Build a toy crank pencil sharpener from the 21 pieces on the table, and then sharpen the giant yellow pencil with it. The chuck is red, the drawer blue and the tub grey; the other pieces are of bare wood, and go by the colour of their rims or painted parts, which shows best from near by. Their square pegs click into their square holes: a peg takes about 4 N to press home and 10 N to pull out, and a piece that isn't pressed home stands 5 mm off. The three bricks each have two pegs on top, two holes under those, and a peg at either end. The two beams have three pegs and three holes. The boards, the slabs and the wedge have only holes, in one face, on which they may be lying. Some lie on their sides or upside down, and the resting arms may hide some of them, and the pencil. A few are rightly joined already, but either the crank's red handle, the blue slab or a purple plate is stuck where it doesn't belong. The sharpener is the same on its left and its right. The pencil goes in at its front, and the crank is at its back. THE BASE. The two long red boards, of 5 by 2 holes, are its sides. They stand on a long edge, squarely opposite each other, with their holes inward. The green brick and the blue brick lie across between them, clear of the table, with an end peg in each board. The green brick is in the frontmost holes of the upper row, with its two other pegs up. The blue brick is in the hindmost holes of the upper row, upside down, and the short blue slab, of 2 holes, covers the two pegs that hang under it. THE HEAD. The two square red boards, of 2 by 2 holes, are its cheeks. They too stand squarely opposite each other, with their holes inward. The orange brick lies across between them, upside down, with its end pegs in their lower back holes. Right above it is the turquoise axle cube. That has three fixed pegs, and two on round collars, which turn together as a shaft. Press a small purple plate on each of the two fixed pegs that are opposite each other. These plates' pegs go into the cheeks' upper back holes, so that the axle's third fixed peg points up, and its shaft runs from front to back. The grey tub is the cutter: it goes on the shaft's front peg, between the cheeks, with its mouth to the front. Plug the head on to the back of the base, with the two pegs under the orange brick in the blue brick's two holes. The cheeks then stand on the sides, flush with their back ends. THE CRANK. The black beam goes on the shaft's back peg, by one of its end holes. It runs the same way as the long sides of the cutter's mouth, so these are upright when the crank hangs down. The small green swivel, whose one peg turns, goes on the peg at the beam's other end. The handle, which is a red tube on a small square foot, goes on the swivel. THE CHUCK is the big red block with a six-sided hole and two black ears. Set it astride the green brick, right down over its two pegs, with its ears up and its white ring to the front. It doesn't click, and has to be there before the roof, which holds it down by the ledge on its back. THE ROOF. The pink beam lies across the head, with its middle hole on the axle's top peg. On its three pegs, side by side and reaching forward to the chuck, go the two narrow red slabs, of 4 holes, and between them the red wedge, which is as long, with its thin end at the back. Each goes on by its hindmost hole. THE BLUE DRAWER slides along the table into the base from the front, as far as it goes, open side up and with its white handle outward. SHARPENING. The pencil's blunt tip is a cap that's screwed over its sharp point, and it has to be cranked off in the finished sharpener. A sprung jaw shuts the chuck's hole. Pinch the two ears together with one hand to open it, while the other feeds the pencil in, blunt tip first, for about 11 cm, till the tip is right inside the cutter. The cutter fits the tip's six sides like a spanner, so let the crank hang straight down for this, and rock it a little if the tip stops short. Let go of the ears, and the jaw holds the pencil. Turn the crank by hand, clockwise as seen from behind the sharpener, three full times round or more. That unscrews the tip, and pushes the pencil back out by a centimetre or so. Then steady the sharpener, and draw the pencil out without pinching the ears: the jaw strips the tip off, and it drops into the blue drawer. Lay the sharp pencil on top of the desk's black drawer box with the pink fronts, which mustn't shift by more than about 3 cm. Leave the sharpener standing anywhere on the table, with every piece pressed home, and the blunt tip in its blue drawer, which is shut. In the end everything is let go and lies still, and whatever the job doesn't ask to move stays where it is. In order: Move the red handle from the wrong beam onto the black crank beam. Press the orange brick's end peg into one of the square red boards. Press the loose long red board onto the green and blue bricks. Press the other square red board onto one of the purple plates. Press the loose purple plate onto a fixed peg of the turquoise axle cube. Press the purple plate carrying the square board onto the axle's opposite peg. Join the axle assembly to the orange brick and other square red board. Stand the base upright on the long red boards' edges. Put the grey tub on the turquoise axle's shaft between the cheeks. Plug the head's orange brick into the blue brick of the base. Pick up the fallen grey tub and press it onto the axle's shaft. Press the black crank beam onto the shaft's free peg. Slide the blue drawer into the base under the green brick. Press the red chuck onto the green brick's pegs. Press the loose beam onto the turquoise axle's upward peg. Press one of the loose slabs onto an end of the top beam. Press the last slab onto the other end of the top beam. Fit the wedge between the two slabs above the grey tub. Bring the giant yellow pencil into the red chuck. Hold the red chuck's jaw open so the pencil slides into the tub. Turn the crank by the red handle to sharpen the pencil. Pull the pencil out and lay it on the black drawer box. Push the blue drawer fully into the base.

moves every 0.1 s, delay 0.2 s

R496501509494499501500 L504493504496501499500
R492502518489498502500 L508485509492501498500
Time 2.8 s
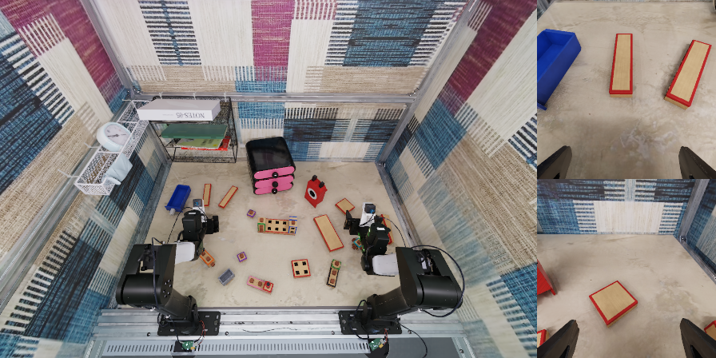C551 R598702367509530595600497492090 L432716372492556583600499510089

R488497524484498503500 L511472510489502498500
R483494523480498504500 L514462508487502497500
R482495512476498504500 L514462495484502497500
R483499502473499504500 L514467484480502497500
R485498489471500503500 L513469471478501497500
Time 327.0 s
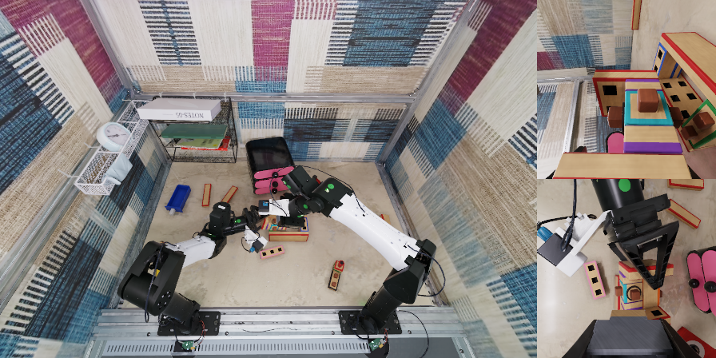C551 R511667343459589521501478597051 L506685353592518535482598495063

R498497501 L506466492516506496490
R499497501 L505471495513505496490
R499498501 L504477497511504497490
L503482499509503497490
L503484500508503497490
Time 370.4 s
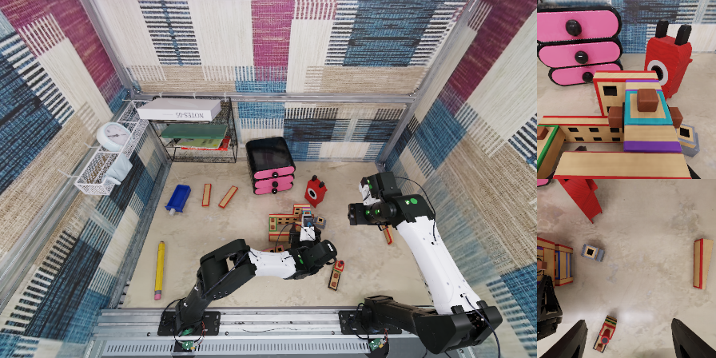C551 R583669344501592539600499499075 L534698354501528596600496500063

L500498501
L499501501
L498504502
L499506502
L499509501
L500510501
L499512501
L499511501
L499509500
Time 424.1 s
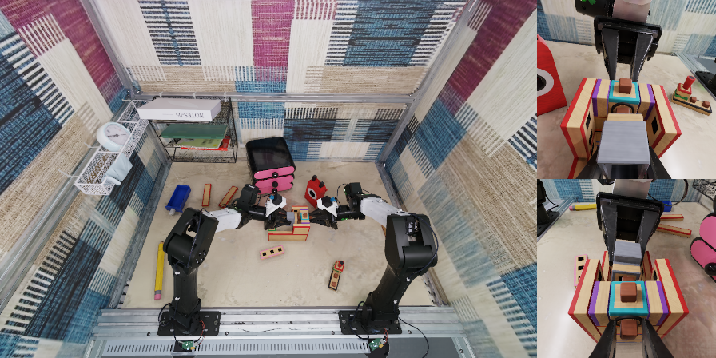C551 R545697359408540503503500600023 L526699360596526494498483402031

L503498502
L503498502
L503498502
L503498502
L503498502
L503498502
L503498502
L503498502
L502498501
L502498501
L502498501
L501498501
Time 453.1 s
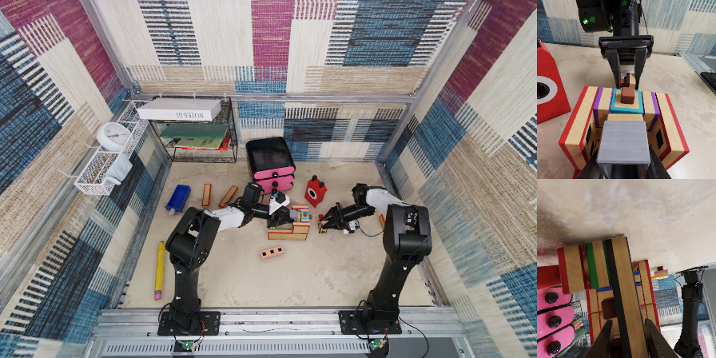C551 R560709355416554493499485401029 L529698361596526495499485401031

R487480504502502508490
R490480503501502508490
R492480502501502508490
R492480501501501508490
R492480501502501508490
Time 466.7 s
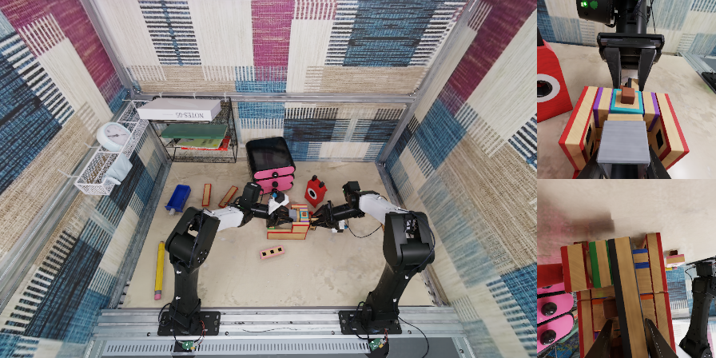C551 R548705357413549500494490401028 L528698362596527496500485401031

R500493498
R500492498
R499491498
R499490498
R498491498
R498491498
R497491498
R496491497
R497492498
R498494499
R498494499
R498493498
R498494498
R498493499
R498493498
R498494499
R498493499
R498493498
R498494498
R498494499
R498494499
R498493498
R498493498
R499496499
R501498500
R501497500
R501496500
R500495500
R500494501
R500493501
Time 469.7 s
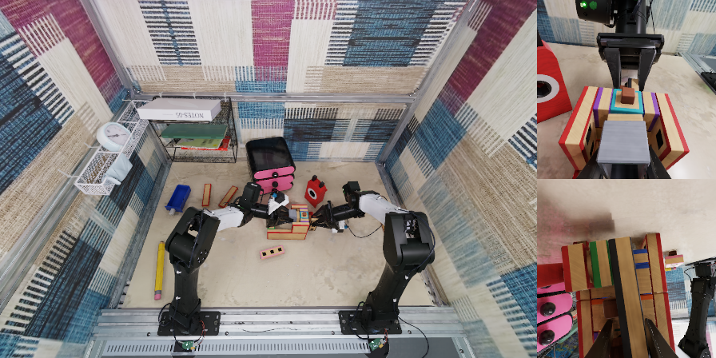C551 R548705356413549499495490401028 L528698362596526495499485401031

R500492501
R500491501
R499491501
R498491501
R497492500
R497492500
R496492499
R497494499
R498495500
R498495500
R498495500
R498495500
R498495500
R498495500
R498495500
R498495500
R498496500
R498496500
R498496500
R498496500
R498496500
R498496500
R500497500
R501498501
R501498501
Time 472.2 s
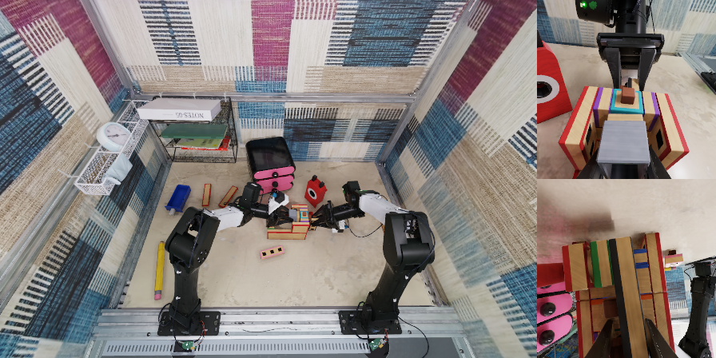C551 R548704356413549499495489401028 L528698362596526495499485401031

R500498502
R500498503 L500502499
R500498503 L500502499
R500498504 L500502499
R500499505 L500502499
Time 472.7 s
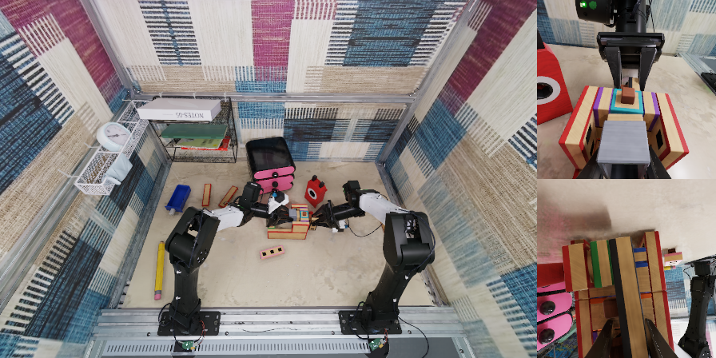C551 R548703356413549499495489401028 L528697362596526495499485401031

R500499505 L500503498
R499500506 L500503498
R499501504 L500503497
R498501503 L500503497
R497501501 L500503497
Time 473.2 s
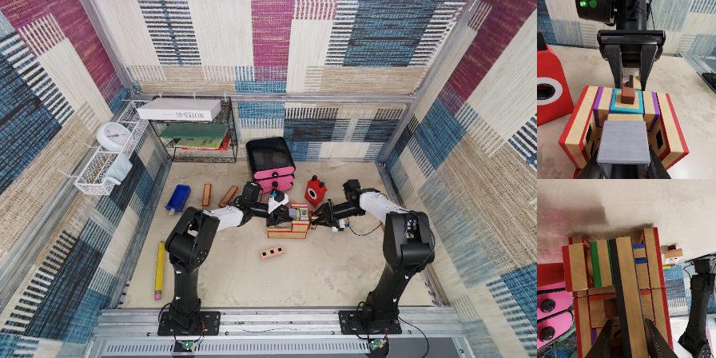C551 R548702357413549498495488401028 L528697363597526496500486401031

R496502500 L500503497
R497503500 L500503497
R498504499 L500503497
R499504499 L501503497
R499504498 L501503497
R499504498 L501503497
R499504498 L501503497
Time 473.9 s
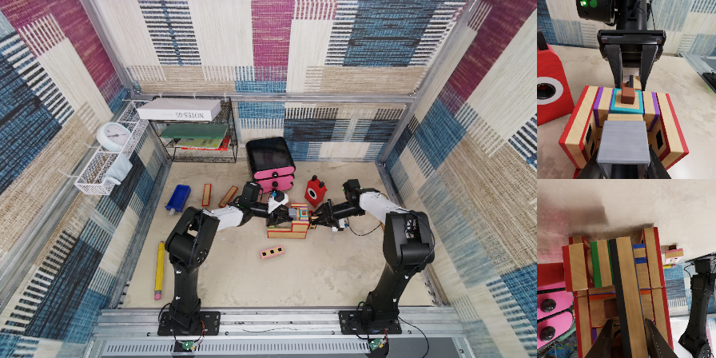C551 R548702357413548499495488401028 L528697363596526496500486401031

R499503498 L501503497
R499503498 L501503497
R499502499 L501502497
R499502499 L501502497
R499502499 L501502498
R499502499 L501502498
R499502499 L501502498
R499502499 L501502498
R499502499 L501502498
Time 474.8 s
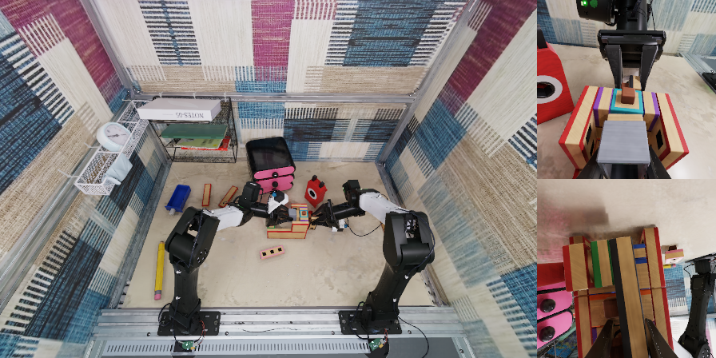C551 R548703357412548499495489401028 L528698363596526496500485401031

L501501498
L501501498
L501501498
L501501498
R500501500499500496490 L501501498
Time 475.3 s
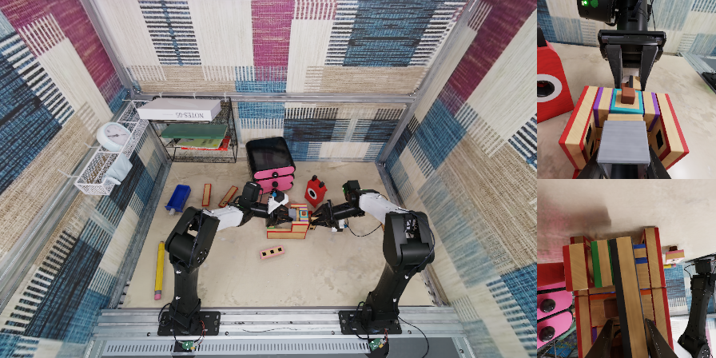C551 R548703357412548499495489401028 L528698362596527496500485401031

R500502500499500494490
R500502501498500491490
R500503502498501489490
R498502502498500489490
R496502503499500491490
R494502503500500493490
R492502503501499494490 L501500498
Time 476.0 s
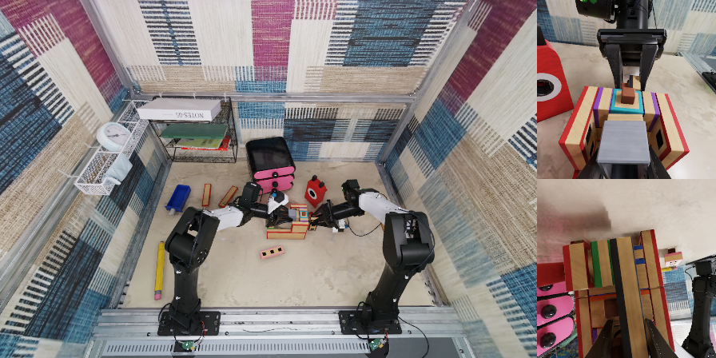C551 R548703356414552498494486401028 L528698362596527496500485401031

R485498499502497498490 L506497495501502499490
R478493496502494502490 L511495491501504498490
R471489492503492505490 L515492487502506498490
R464485489503490508490 L519490484503507497490
R465485489503490508490 L519490484503507497490
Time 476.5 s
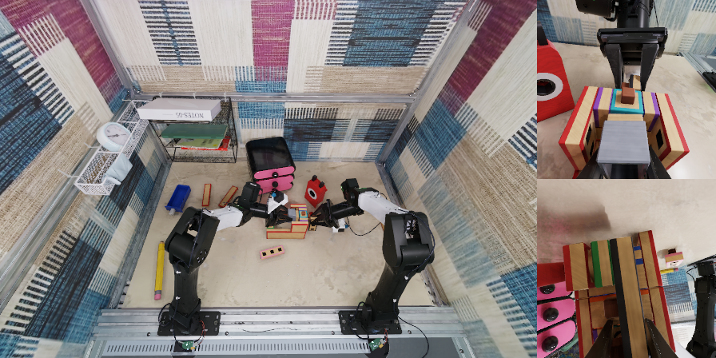C551 R548703357415553498492484402028 L527698363596527496500485401031

R466485489502490508490 L519490484503507497490
R466486488502490508490 L520490484503507497490
R466486488502490508490 L520490484503507497490
R475490492502492505490 L515492488502506498490
R483494495502494501490 L510494493501504499490
R491499499502496498490 L506496496501502499490
R499503503503498496490 L501499500500500500490
R498502502502498496490 L501498500
R497502502502498496490 L502498499
R497502502502498496490 L502498499
R497502502502498496490 L502498499
R497502502502498496490 L502499499
R497502502502498496490 L502498499
R497502502502498496490 L502498499
R497502502502498496490 L502499499
R497502502502498496490 L502498499
R497502502502498496490 L502498499
R497502502502498496490 L502498499
R497502502502498496490 L502499499
R497502502502498496490 L502498499
R497502502503498496490 L506483496508501501490
R497502502502498496490 L510468494516501502490
R497502502502498496490 L513444487528501504490
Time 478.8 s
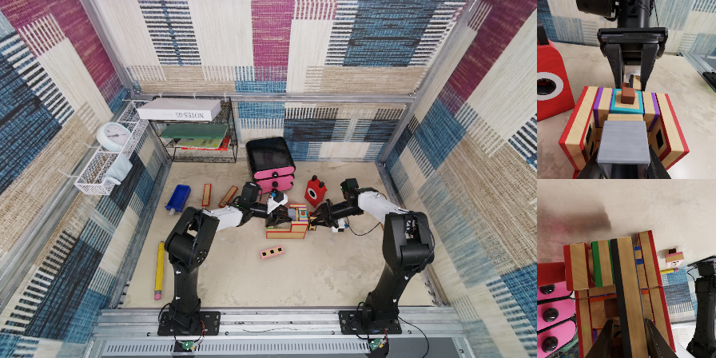C551 R548703357415553498492484402028 L527698363596527496501485401031

R497502502502498496490 L517421480539503504490
R497502502502498496490 L517404469551506503490
R497504501502498496490 L518392460560511501490
R499505503502499496490 L516417454567514501490
R506506507503501495490 L503460463569509504490
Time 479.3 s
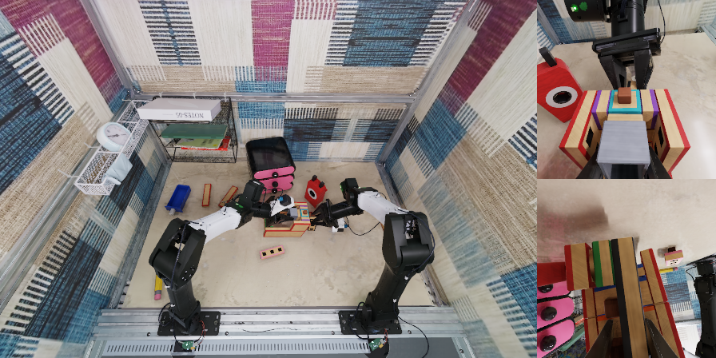C551 R547703357415553498493484402028 L527690360591541510507508401031

R507507508502502494490 L495510470564506507490
R509508508502502494490 L490540480559501509490
R512508510502503493490 L484538493549497507490
R512507508501503494490 L480527503542493505490
R512507508501503494490 L482507511534492501490
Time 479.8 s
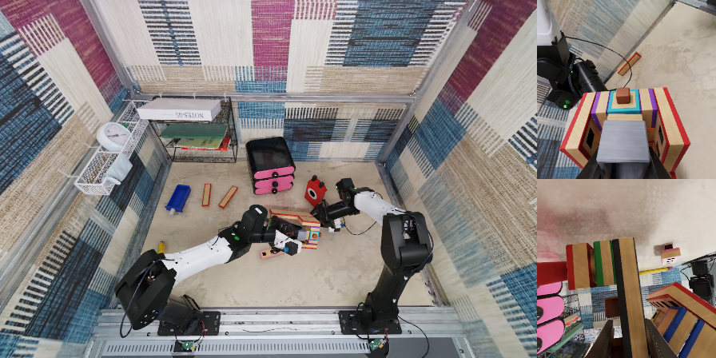C551 R543702355415552495497486401028 L531681333592534519485576437031

R512506508501503494490 L485495513528492499490
R514507509501504494490 L489488516519492498490
R514507509501504494490 L491488517513493498490
R515508509501504494490 L493490515508494498490
R515508510501504493490 L493493513505495499490
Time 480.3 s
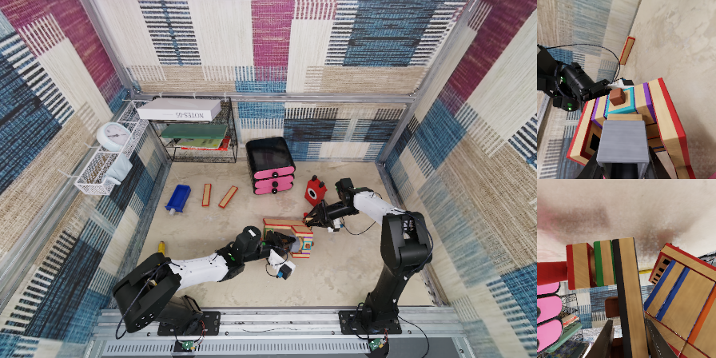C551 R543702355414551494498486401027 L527689330591529531483592464031

R515509510501504493490 L493495511503496499490
R516509510501504492490 L494490513504496498490
R516509510501504492490 L495489514504495497490
R516509510501504492490 L495489514504495497490
R516509510501504492490 L495489514504495497490
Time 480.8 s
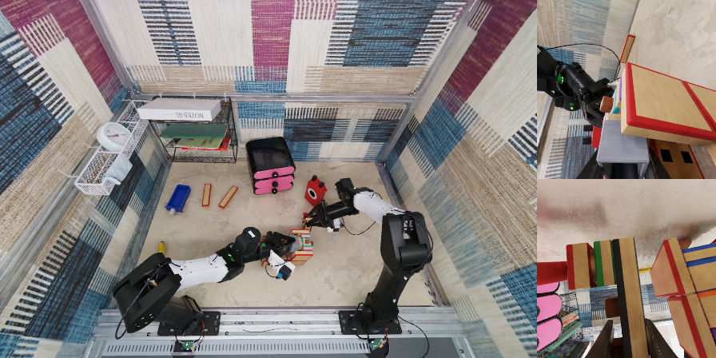C551 R542701355414551494498486401027 L526690330590529531482592466031

R516509510501504492490 L495489514504496497490
R514509508501504493490 L495489514503496497490
R512509507501503493490 L495489513503496497490
R509508504500502494490 L495489513503496497490
R506507503500501495490 L495489513503496497490
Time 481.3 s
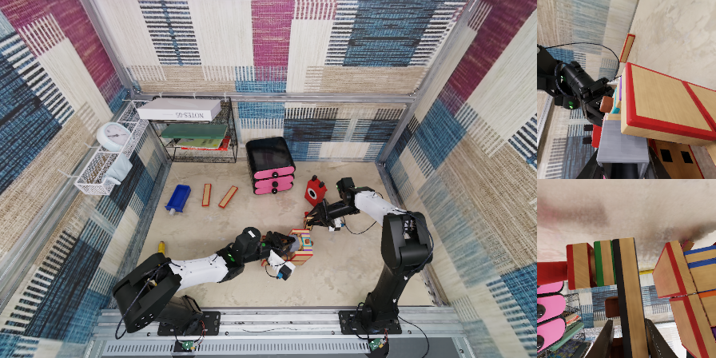C551 R544702356415552496497487401027 L526690330590529532482592466031

R506507502500501496490 L495489513503496497490
R505507502500501496490 L495489514503496497490
R505507502500501496490 L496489511503496497490
R505507502499501496490 L497489510503497497490
R505507502500501496490 L498489509503497497490
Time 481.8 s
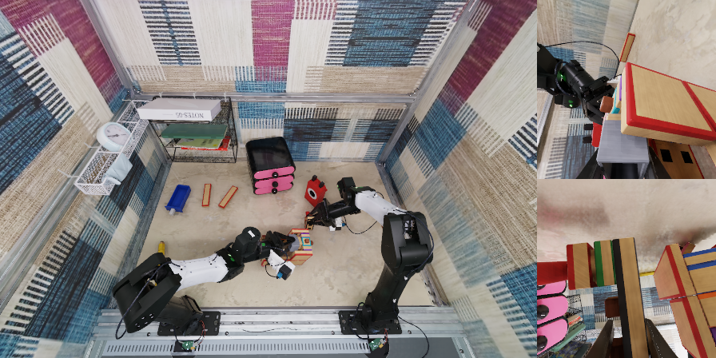C551 R544702356415553497496487401027 L526690330590529532482592466031

R505507502500501496490 L498489508503497497490
R505507502500501496490 L498489508503497497490
R505507502500501496490 L498489508503497497490
R505507502500501496490 L498489508503498497490
R505506502499501497490 L498489508503498497490
R504505501 L499489508503498497490
R503503501 L499489507503498497490
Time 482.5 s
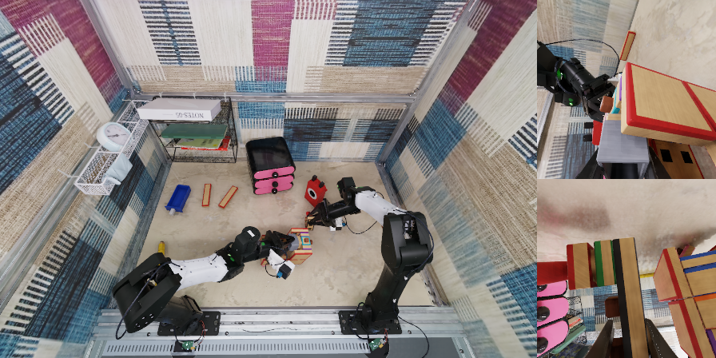C551 R545702357416554497496487401027 L526690331590529533482592466031

R501503500 L500489506503498497490
R501503500 L500489506503498497490
R501503500 L499490506503498497490
R501503500 L500490506503499497490
R501503500 L500490505503499497490
R501503500 L499490505503499497490
R501503500 L499491505503499497490
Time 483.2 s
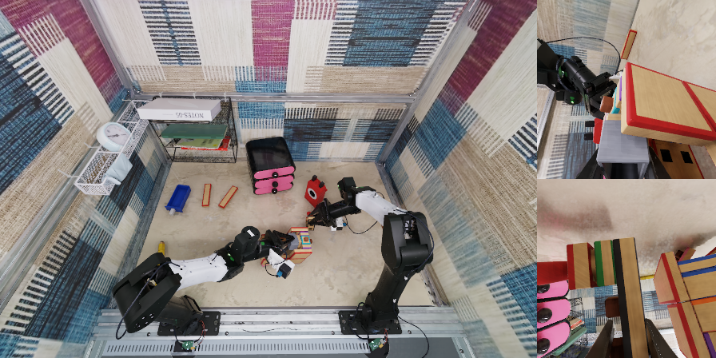C551 R546703357417556497495487401027 L526689332590529534483593466031

R501503500 L499491505502499498490
R501502500 L499491505502499498490
L499492505502499498490
L499492505502499498490
L499492505502499498490
L499492505502499498490
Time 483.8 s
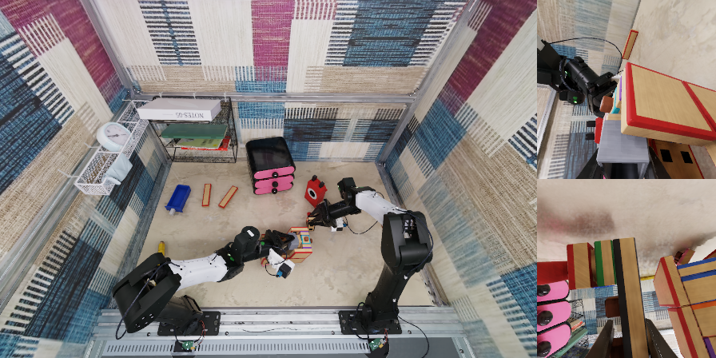C551 R546704357417556497494486401027 L526689332590528534483593467031

L499492505502499498490
L500493504502499498490
L501493503
L501494502
L501495502
L501495502
L501495502
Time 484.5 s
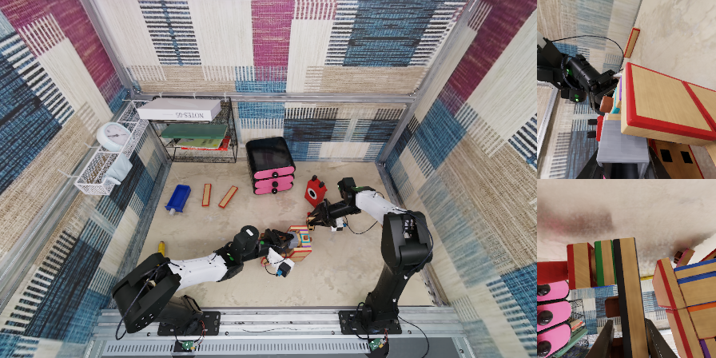C551 R546704357417556497494486401027 L525688332590528535484593467031

R507500500 L501499499500500500490
R515500500 L501502497499501501490
R519500500 L501502497
R519500499 L501502497
R513500497 L501503497
R509500495 L501503497
R504500495 L501503497
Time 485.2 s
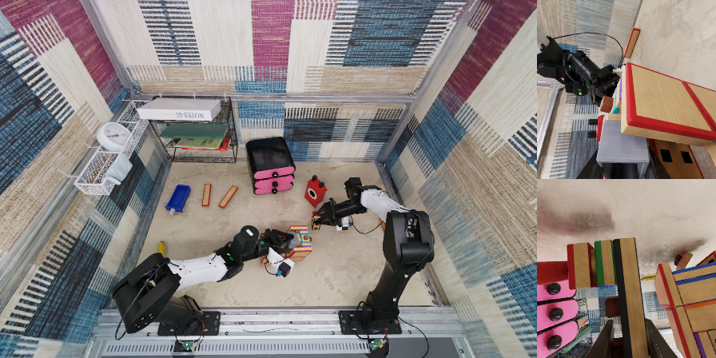C551 R552704358417556498493487401027 L525688332590527535484593467031

R502499496 L501503497
R500499497 L501503497
R499499498 L500503498
R499500498 L500503499
L500503499
